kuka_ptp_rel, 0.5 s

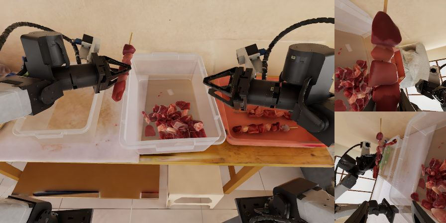R joints 16 50 39 -9 -42 50, 247 -122 263, 48 84 -26, 27 -42 -87, 60. L joints -15 77 49 7 44 -50, 342 96 243, 46 -85 -26, -25 -41 88, 26. Camera -59 11 570, 61 -5 -79, -7 -100 2

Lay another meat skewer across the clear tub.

R: PTP_REL {A1 -13.34, A2 4.49, A3 11.38, A4 -26.94, A5 -1.52, A6 -34.98}
R: GRIP(59.9)
L: PTP_REL {A1 8.46, A2 6.91, A3 14.13, A4 -26.98, A5 2.70, A6 35.84}
L: GRIP(0.0)
